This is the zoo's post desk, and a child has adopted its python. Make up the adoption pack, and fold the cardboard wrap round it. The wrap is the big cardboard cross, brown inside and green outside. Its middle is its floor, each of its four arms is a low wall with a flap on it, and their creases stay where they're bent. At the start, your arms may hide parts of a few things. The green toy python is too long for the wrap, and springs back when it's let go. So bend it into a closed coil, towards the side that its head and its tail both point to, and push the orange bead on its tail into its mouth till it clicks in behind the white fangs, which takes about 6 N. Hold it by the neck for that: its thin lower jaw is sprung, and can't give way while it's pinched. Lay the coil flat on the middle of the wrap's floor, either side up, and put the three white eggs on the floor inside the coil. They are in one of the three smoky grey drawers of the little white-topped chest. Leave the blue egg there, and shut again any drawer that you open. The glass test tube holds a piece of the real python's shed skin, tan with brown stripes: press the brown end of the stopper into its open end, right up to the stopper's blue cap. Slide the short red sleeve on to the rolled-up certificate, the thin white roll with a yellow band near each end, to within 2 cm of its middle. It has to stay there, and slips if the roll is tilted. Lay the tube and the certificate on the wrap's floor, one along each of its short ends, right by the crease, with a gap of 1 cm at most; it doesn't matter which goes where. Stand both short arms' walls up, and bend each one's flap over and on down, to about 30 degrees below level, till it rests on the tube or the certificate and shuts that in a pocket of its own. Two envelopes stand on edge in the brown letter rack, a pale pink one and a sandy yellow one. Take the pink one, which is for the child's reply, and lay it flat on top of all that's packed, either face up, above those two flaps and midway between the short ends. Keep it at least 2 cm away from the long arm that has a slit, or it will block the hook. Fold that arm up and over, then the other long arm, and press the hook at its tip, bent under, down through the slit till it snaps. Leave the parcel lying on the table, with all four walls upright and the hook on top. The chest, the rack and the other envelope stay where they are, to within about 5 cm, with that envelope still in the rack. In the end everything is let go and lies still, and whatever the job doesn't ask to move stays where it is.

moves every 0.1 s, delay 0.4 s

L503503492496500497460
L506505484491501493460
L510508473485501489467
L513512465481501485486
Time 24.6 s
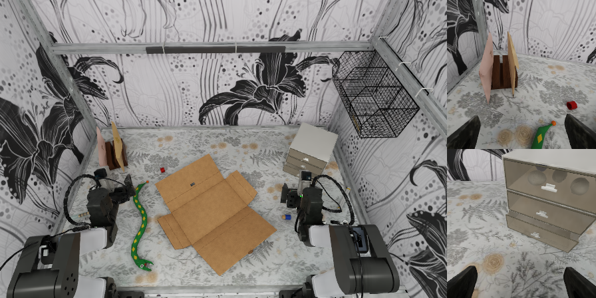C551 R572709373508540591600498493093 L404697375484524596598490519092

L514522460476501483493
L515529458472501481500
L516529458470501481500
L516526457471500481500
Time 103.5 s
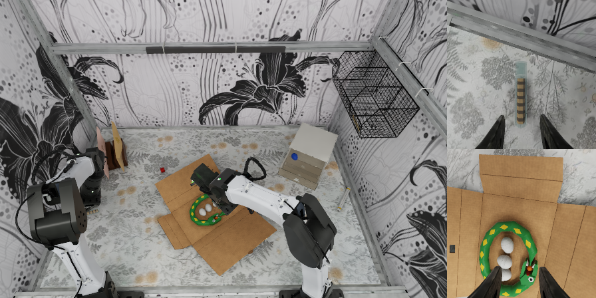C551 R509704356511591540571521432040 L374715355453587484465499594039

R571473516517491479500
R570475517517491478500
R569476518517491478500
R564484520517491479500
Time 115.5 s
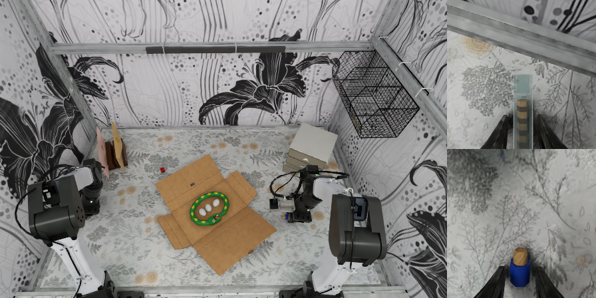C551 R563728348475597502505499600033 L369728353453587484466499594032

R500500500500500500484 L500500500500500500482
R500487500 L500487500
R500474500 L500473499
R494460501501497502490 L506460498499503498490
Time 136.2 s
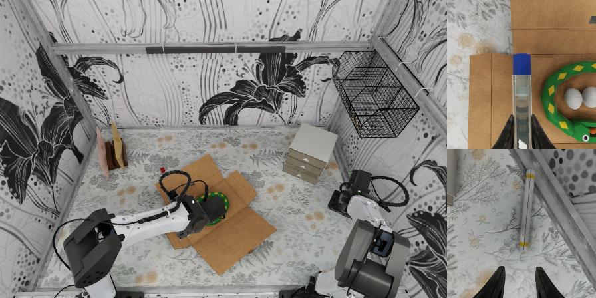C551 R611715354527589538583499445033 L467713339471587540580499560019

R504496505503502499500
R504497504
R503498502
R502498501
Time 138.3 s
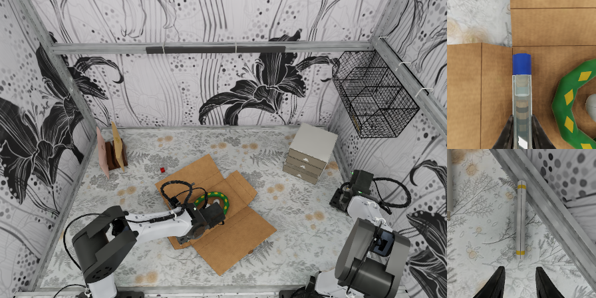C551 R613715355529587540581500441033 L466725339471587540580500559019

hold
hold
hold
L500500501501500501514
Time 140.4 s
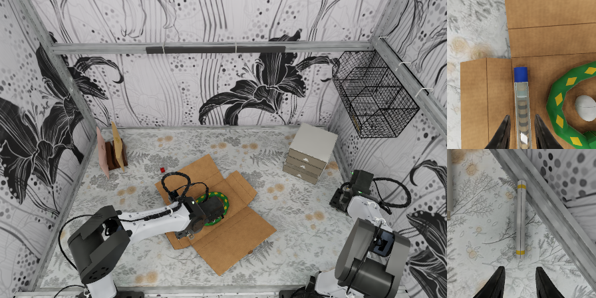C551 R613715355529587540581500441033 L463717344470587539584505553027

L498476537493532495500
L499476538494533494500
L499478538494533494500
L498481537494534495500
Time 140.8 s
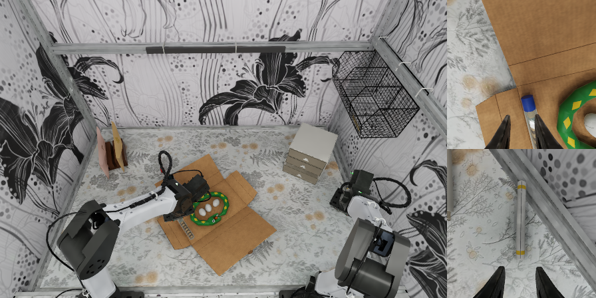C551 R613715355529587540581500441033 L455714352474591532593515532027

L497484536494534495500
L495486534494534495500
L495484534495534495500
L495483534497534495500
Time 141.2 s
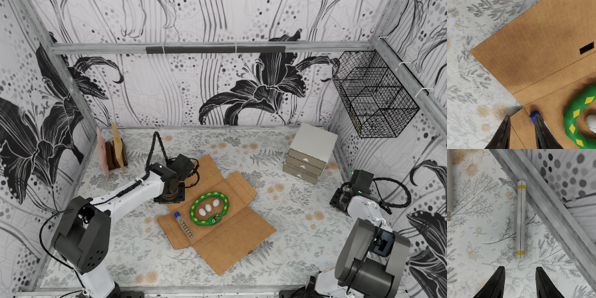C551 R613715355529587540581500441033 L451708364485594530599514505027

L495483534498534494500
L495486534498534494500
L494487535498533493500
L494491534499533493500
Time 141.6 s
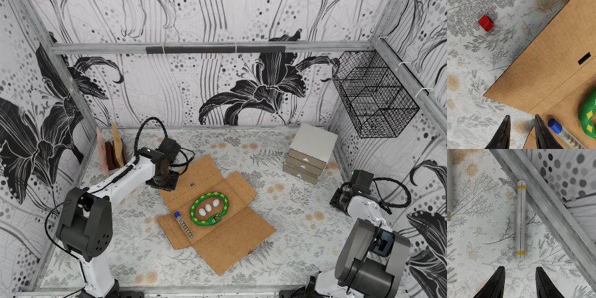C551 R613715355529587540581500441033 L446706374494597524596512476027

L493493533500533492500
L493498532501533492500
L493502533501533492500
L493511533502533491500
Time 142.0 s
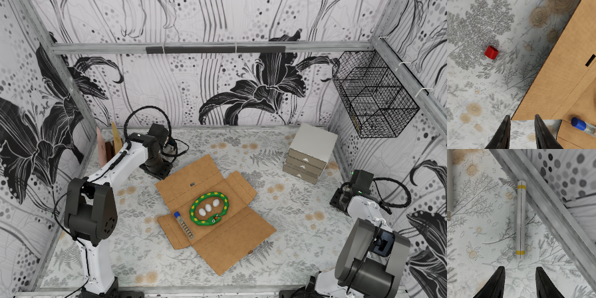C551 R613715355529587540581500441033 L441705385502598520586508449027

L494518534503533490500
L496518528503529491500
L498513525504525491500
L503502517505517492500
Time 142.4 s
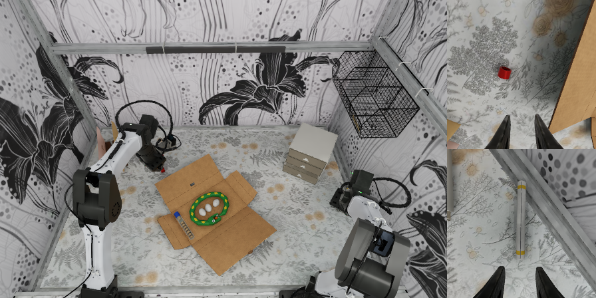C551 R613715355529587540581500441033 L436708395510598515568504427027

L506492512505511492500
L507487508505506493500
L507487509505504493500
L506490508504502493500
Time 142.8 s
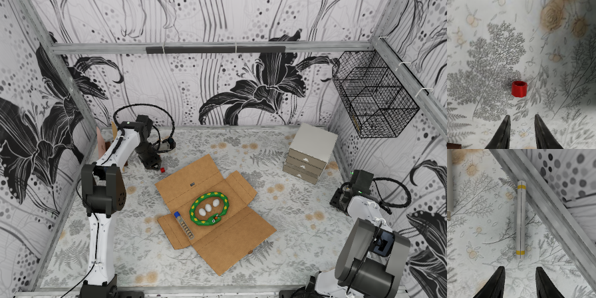C551 R613715355529587540581500441033 L433718401517598509549500413027

L505490508504501493500
L504492508504501494500
L502495506503500496500
L502496505503500498500
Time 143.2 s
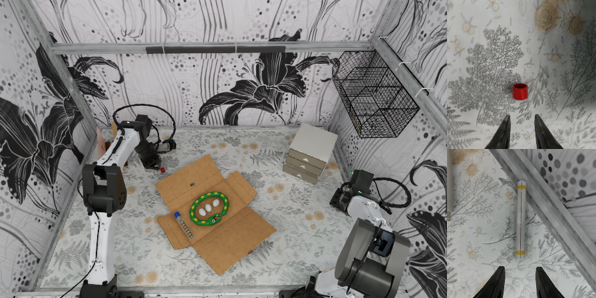C551 R613715355529587540581500441033 L433717401519598509545499411027

L502497504
L501497503
L501498501
L500498500
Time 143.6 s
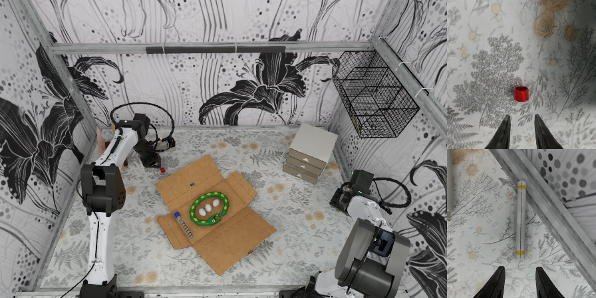C551 R613715355529587540581500441033 L434715402523597510544499410027

L500498499
L500498499
L500498498
L500498498
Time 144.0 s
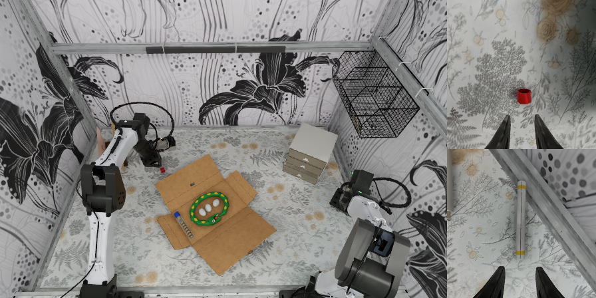C551 R613715355529587540581500441033 L434715403524596512544500410027

L500498498
L500498498
L500498499
L500497499
L500497500
L500497500
L500497500
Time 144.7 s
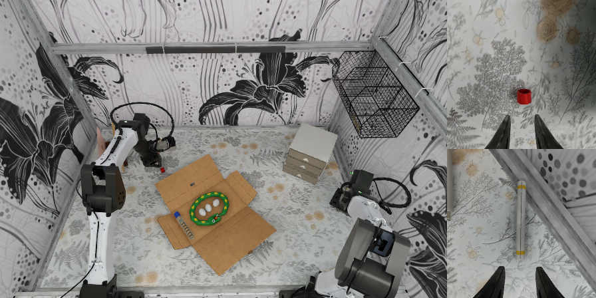C551 R613715355529587540581500441034 L434716403524596512544500410027

L500497500
L500497500
hold
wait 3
R502510504500500500494 L502512499500500500507
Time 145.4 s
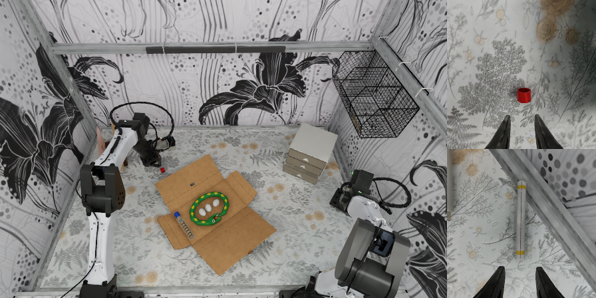C551 R613715355529587540581500441033 L434715403523596512544501410027

R505519508500501500494 L502523498500501500507
R505519508 L502521499
R505525507 L502519504
R505524506 L504515508
R505523505 L503516506
R503524503 L503517505
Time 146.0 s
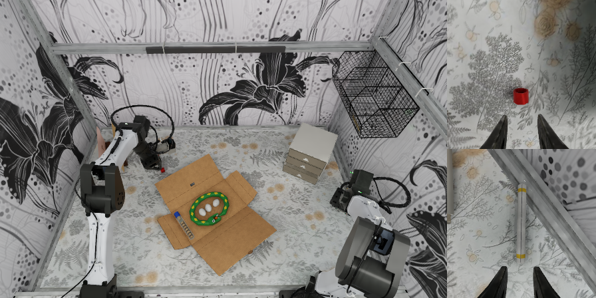C551 R614717357529587541581501441028 L434720401523597509544498410033

R502522501 L503517505
R501522500 L502518504
R500520498 L502518503
R500521497 L501517501
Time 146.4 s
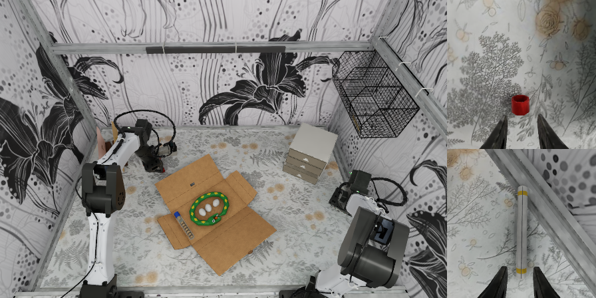C551 R615720359530586541581501441028 L435722402523597512544500410033

R500521497 L500515501
R500523497497500501500 L500515500
R499523496497500501500 L500515499497499500500
R498520495497500501500 L500515499497499500500
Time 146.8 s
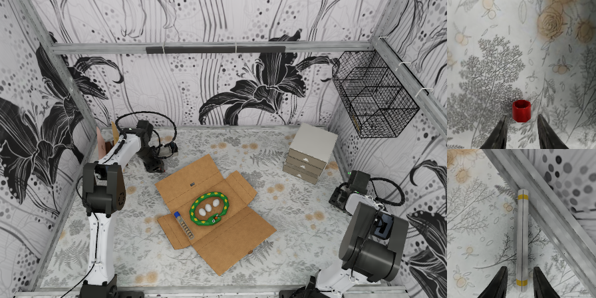C551 R616722361530585542581501441028 L435723403523596513543502410033

R498517494497500501500 L500515499497499500500
R498515494497500501500 L500514499497499500500
R498515493497500501500 L499511499
R497515493497500501500 L500505500
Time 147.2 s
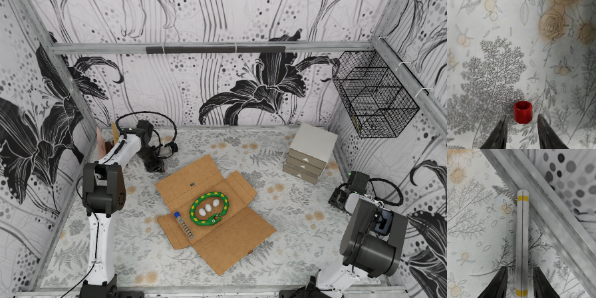C551 R617725362530586542581501441028 L435724403524596514543502410033

R497515493496500501500
R497513493497500501500 L500497501
R499508496 L500497502
R500503498 L500497502
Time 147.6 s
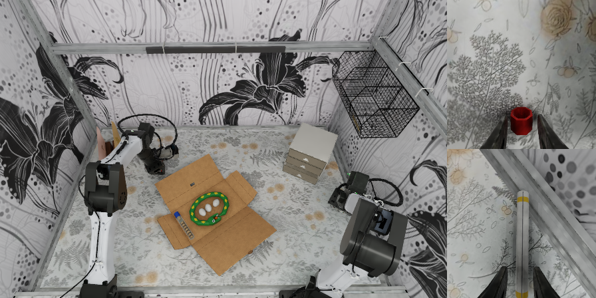C551 R617725362530585543580501441028 L435728402523597511544499410033

R499503497 L500497502
R499503497 L500497502
R499503497 L500498501
R499503497
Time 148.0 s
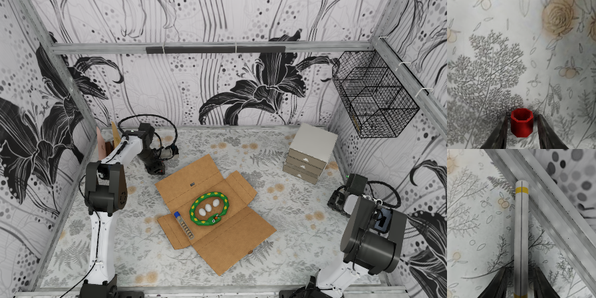C551 R617728361530586542581501441028 L435728403523597511544500410033

R499503497
R499503497
R499503497
R499503497
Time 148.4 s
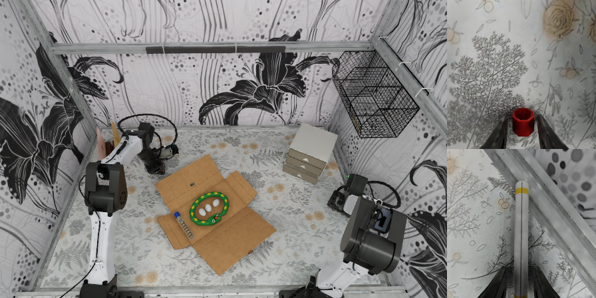C551 R617728361530586542581501441028 L435727403523597512544500410033

R499503497
R499503497498500501472 L501499500500500500466
R499503497498500501472 L500499500500500500466
R499503497498501501488 L500499500500500500480
R499503497498501501488 L500499500500500500480
R499503497498501501488 L500499500500500500480
R499489497 L500486499
R499476498 L500473499
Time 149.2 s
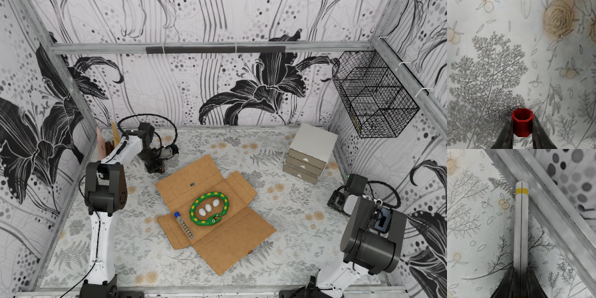C551 R617728361530586542581501441013 L435727403523596512544500410020

R492463495498498501490 L506460497502503498490
R485451493498494502490 L511453493503507497490
R471452489498487503490 L521456486505513494490
R461455490500482504490 L531454485509519491490
R450464488500477506490 L538455485514522489490
R444470486500474508490 L541459485515524489490
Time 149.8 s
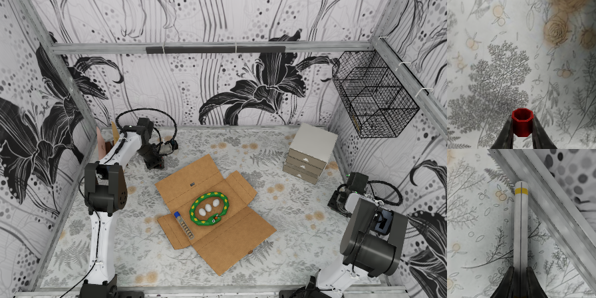C551 R614725356527590534581498441013 L436721404524596513544501410020

R443474484500473509490 L541464487517524489490
R441476483500473509490 L540465492519524488490
R441476487502473510490 L540466491520523488490
R441476489503473510490 L540465493522523488490
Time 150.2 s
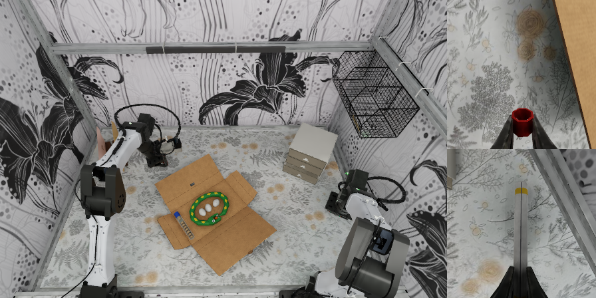C551 R603716350517593532590499456013 L445710399533593515528505404020

R441476493504473511490 L540465493523523488490
R441476496505473512490 L541466493524523488490
R441475502507474513490 L541469493525522489490
R442472507509474513490 L541472493525521489490
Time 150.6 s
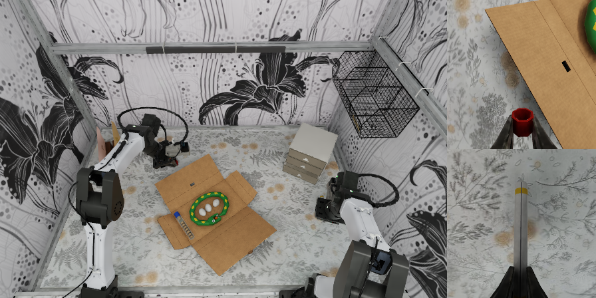C551 R586712343501596528598505480013 L456704396545587519508518402020

R442469514511475514490 L540474493526520489490
R442465520513475515490 L540474494528520489490
R442465525515475515490 L539476494529519489490
R441467526514475516490 L540476495530518489490
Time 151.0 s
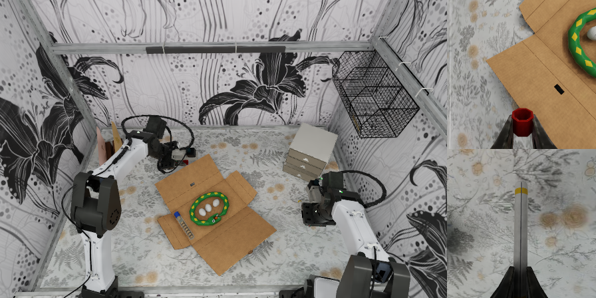C551 R570711338485597521599515505013 L468699392556579524491535407020

R441468527515476517490 L540477496531517489490
R440466530517476518490 L540478496532517489490
R440465533518477518490 L540479496533516489490
R439464535519478518490 L539478495533515490490
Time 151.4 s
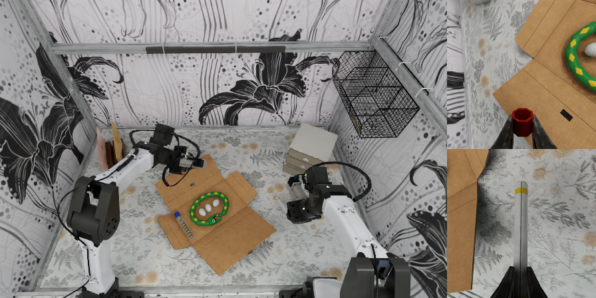C551 R554706341470594518592524529013 L479699389566569528479554419020

R447467536517484515490 L539477495534514490490
R456469536515490513490 L539476495535513490490
R469471530513495511490 L538478493534511490490
R478473523511497509490 L537482492533509491490
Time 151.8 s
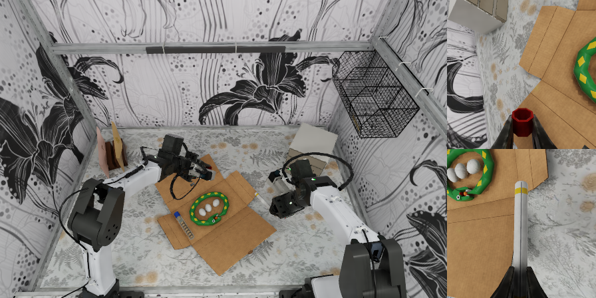C551 R540704346456588515581532549013 L491701386575558532472572437020

R483474516510498509490 L531485489526506493490
R485474514510498508490 L526489487518503495490
R485474513509498508490 L513494493511500496490
R485474513509497508490 L504496499508498497490
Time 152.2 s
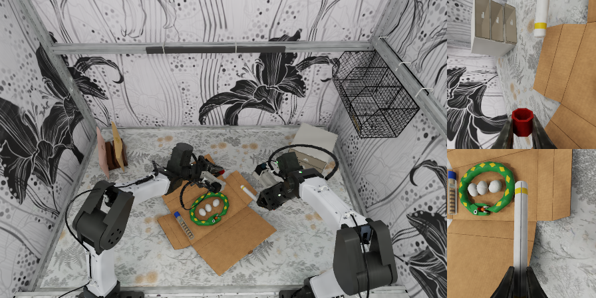C551 R532703352451586515576533556013 L504698382583543535471588463020

R487477511508498507490 L499497502506498498490
R491483507506498505490 L496498504504498499490
R496490502504499503490 L496499503503498499490
R499493500 L497499502503499499490
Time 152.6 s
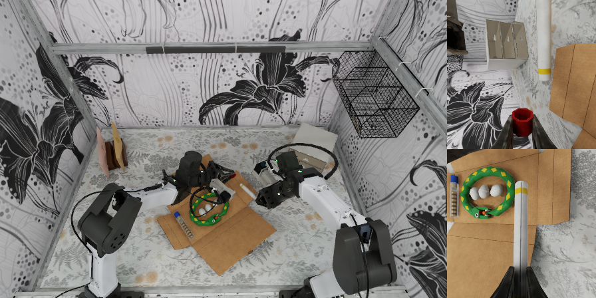C551 R531701353449584517575534557013 L512696377587535535472593475020

R500496500 L497499502503499499490
L498499502
R501502500 L498499502
R501502500 L498499501
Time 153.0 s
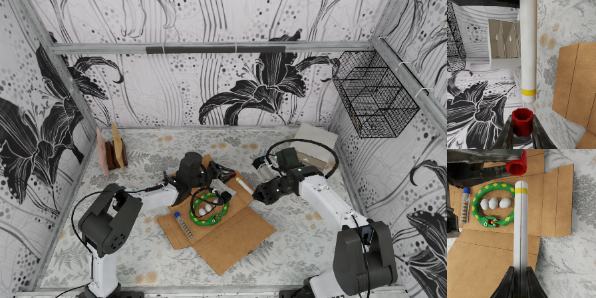C551 R528697355445581521572534560013 L511696378586534537473593476020

R501502500 L498500501
R501502500 L498501501
R501502500
R501502499
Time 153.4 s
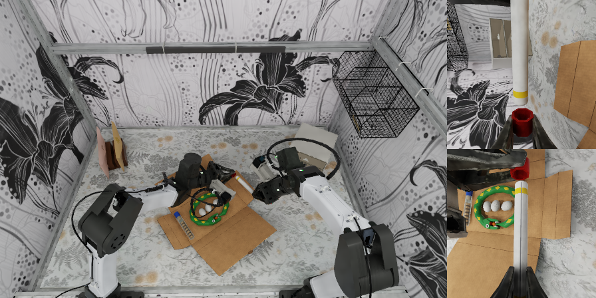C551 R528696355444580522572534561013 L511695378587532538474594478020

R501502500
R501502500
R501502500
R497502502
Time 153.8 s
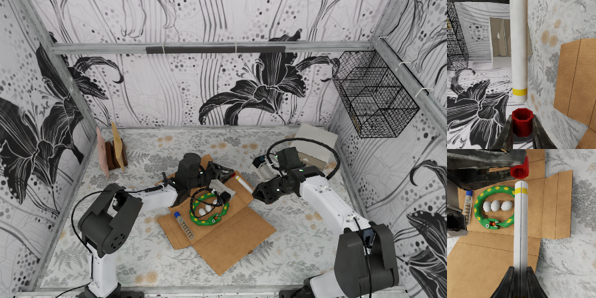C551 R528696355444580522572534561013 L511695378586533539474594478020

R494502504
R492502505
R494502507
R497501508
R498501508
R498501507
R497501507
R497501508
